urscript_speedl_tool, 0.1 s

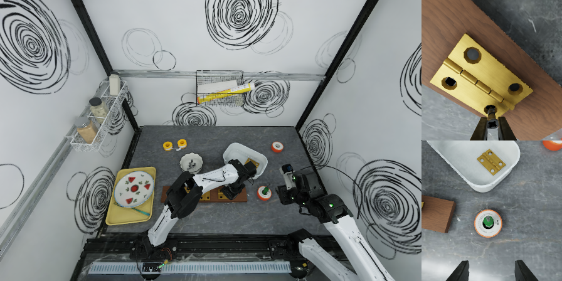R 322 705 322, -13 80 59, 97 0 23, 45. L 121 843 349, 0 100 -1, 74 1 67, 12. Camera 900, 2 77 64, 100 -2 0

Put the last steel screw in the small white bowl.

speedl(in_tool([0.000, 0.000, 0.000, 0.00, 0.00, 0.00]), a=5) # right
rq_move(127) # right
speedl(in_tool([-0.002, -0.003, 0.001, 0.00, 0.02, 0.00]), a=5) # left
rq_move(226) # left
